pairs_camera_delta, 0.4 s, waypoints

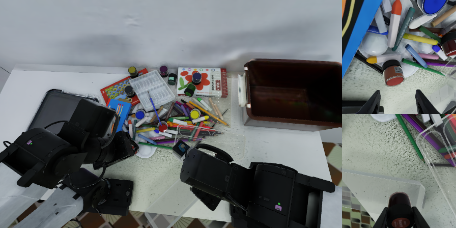R 76 164 437, -24 24 94, 66 -67 34, 33. L -127 106 486, 31 21 93, 89 -41 -20, 49. Camera 557, -5 -37 -93

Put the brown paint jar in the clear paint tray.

R: position x=-1 y=+5 z=+7 rotation rx=-1.9 ry=+3.3 rz=+0.7 grip=-10 | L: position x=+5 y=-11 z=+3 rotation rx=-5.1 ry=-2.5 rz=+1.8 grip=+1
